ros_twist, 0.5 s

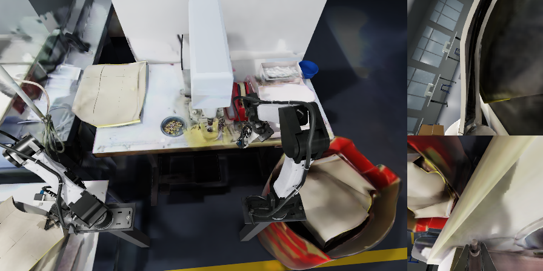R 321 -323 15, 18 -36 -92, 88 48 -2, 11. L 9 574 -100, -82 56 -14, 36 31 -88, 8. Camera -193 -36 878, 52 -3 -85, -5 -100 0

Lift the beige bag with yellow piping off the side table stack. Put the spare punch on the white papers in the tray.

right_twist: {linear: {x: -0.010, y: 0.005, z: 0.099}, angular: {x: 0.05, y: 0.00, z: -0.29}}
right_gripper: {position: 0.000}
left_twist: {linear: {x: 0.008, y: -0.009, z: 0.111}, angular: {x: -0.10, y: -0.13, z: -0.09}}
left_gripper: {position: 0.000}
